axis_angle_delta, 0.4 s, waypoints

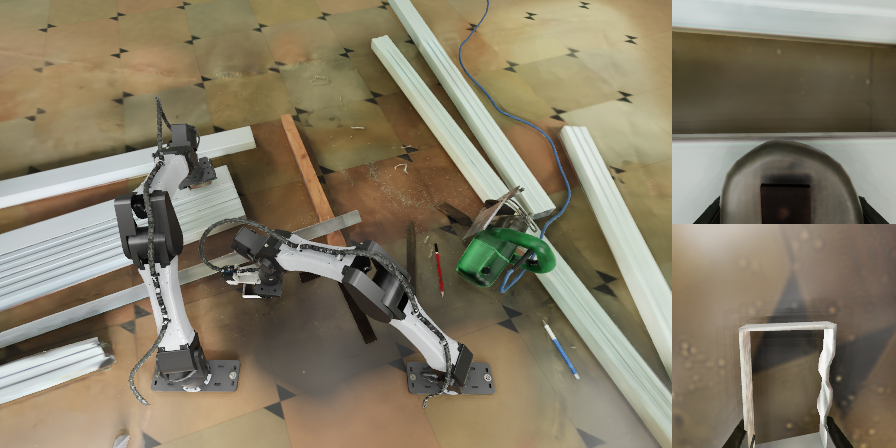R 218 157 15, -1 26 -96, 100 0 0, 42. L 551 392 68, 46 20 -87, 40 -92 0, 68. Camera -156 -33 932, 53 1 -85, 1 -100 0

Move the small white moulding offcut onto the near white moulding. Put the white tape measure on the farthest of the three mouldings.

right position: 0.1 0.3 1.2; rotation: -0.03 -0.74 -0.67 0.3; gripper: 6.7
left position: -0.1 0.0 1.0; rotation: 0.88 0.48 -0.03 0.2; gripper: 9.3
